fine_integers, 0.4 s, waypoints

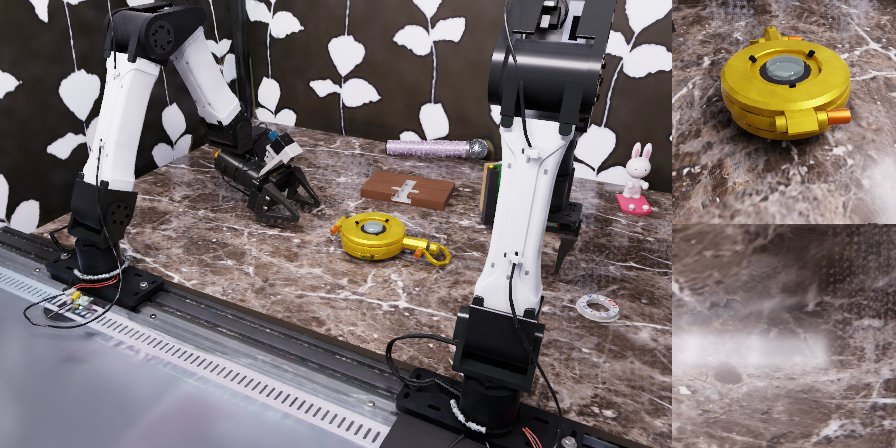R 289 -284 58, -4 -1 -100, 3 -100 1, 67. L 300 123 39, -5 -95 -31, -100 5 0, 62. Camera -500 -400 527, 76 44 -48, 49 -87 -1
28922,-28365,5849,31315,443,-625,6712,30017,12303,3882,13895,-14689,10123,6150

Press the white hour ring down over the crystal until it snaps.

28870,-37276,6284,31198,3340,-33,6748,30019,12302,3887,13884,-14684,10133,6194
